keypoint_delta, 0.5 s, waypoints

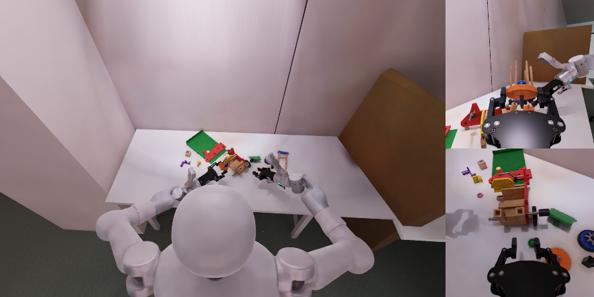R 184 1031 671, -61 51 61, 74 8 67, 31. L -16 930 628, 83 -34 44, 46 -1 -89, 53. Camera 1109, -1 78 63, 100 1 0

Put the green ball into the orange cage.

R517536498508503508501495503 L500500500495501510506500489
